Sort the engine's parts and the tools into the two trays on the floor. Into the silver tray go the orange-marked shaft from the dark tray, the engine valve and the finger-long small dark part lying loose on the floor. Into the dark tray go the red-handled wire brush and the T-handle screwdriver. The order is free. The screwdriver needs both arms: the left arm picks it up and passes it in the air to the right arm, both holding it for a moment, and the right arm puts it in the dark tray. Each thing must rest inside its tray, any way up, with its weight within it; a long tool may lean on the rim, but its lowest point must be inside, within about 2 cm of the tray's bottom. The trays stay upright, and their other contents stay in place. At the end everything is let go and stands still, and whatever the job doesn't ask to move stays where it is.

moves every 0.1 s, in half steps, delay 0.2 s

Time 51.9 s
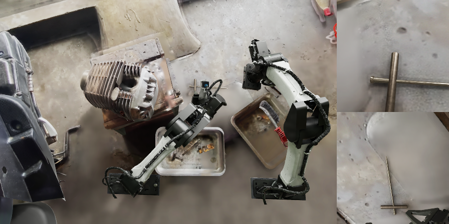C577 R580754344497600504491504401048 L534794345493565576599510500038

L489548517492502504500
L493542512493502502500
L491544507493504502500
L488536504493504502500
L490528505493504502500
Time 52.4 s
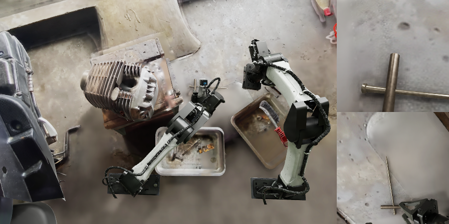C577 R580754344497600504491504401048 L533801349491565575599511502038

L493520508494504500500
L495516509494504500500
L495516507494504500500
L494518506494504500500
L492516504496504501500
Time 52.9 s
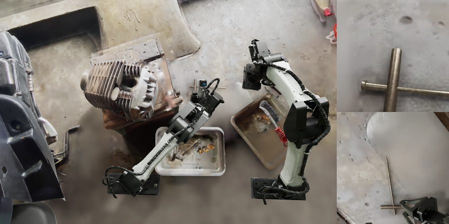C577 R580754344497600504491504401048 L532803349491566575599512502038

L494514500
L501508498
L504502499
L504502499
hold
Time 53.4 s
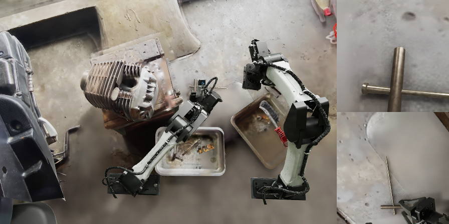C577 R580754344497600504491504401048 L531805350491567574599512501038

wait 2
L501502498500500500494
L501504498500500500494
L501506498500498500486
L498506499500498500489
L496506499500498500489
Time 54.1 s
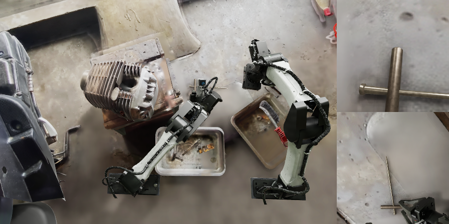C577 R580754344497600504491504401048 L531805350492567574599512500030

L495506496499498502495
L495506496499498502481
L495506496499498502483
L493506495499498502490
L493506495499498502490
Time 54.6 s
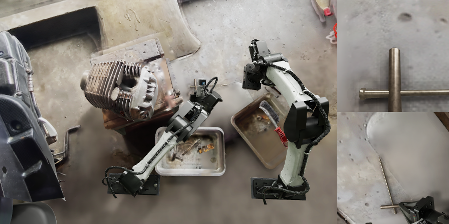C577 R580754344497600504491504401048 L532806351492567574599511500011

L493504495499498502490
L493504495
L493504495
L492504497
L492506497
L495504496
L495504496
L495504496
L494504498
L495504496
L495504496
L497504497
L497504497
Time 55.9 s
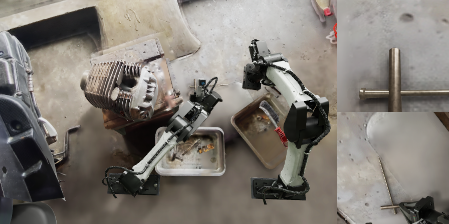C577 R580754344497600504491504401048 L531806351492567574599511501011

L501490498
L503476499
L513444498500502500490
L522412499502504501490
L551372493507510498490
L586336493513518498490
L618310492524526494490
L639290497534528489490
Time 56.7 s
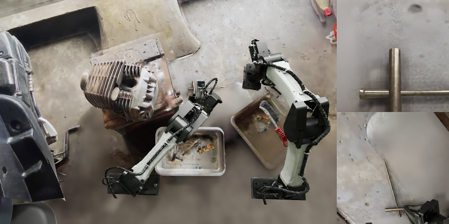C577 R580754344497600504491504401048 L530804346489569571599515500011

L626296503535524485490
L609310505535518485490
L579338511531512486490
L560358517528508487490
L547374523524504485490
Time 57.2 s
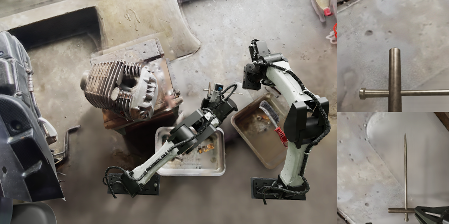C577 R580754344497600504491504401048 L547786338501565576597517485011

L543380528523502483490
L542380530524502481490
L544380531524502481490
L544380531524502481490
L546378532525502479490
